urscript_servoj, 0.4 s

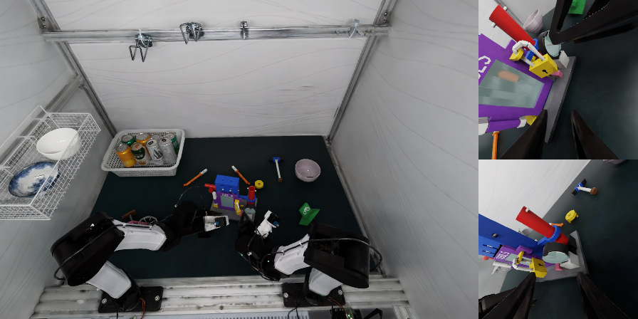R joints 66 87 16 39 57 75, 243 -104 78, 95 9 -29, -15 -70 -70, 59. L joints -44 91 28 30 13 46, 257 15 55, 44 -72 -54, -85 -14 -51, 33. Camera -138 -58 879, 65 -1 -76, -2 -100 -1
servoj([1.1435, 1.5114, 0.2732, 0.6816, 0.9909, 1.3096]) # right
rq_move(85) # right
servoj([-0.7616, 1.5904, 0.4807, 0.5279, 0.2231, 0.8115]) # left
rq_move(160) # left

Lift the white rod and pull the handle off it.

servoj([1.1418, 1.5008, 0.2659, 0.6975, 1.0126, 1.3018]) # right
rq_move(83) # right
rq_move(161) # left
